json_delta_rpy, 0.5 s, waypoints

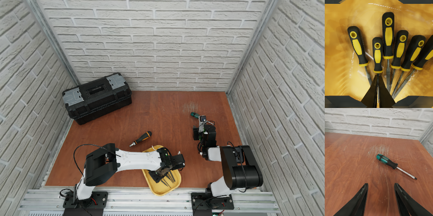R 384 -284 72, 88 5 -46, 9 -99 6, 54. L 123 -47 16, 8 8 -99, 68 -74 -1, 3. Camera -112 -55 888, 62 -1 -79, 1 -100 1

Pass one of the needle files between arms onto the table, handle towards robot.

{"right": {"position": {"x": -2.3, "y": 3.1, "z": 2.0}, "grip": 0.50}, "left": {"position": {"x": -4.6, "y": 12.3, "z": 20.8}, "rotation": {"roll": 0.6, "pitch": -0.1, "yaw": 1.0}, "grip": 0.00}}
